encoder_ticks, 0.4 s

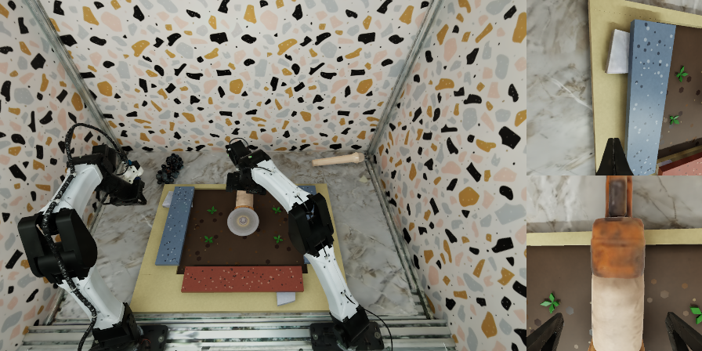R joints 33 137 129 -62 3 36, 460 -9 110, 32 14 -94, -2 -99 -15, 93. L joints 12 107 92 -67 19 9, 386 330 147, 20 -29 -94, 0 -95 30, 0. Camera -125 -61 897, 64 -2 -77, -2 -100 1
2427,3606,3517,1340,2086,2453,93,2183,3261,3096,1286,2266,2147,0

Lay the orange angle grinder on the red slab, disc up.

2426,3651,3500,1378,2086,2458,94,2242,3250,3104,1249,2234,2213,0
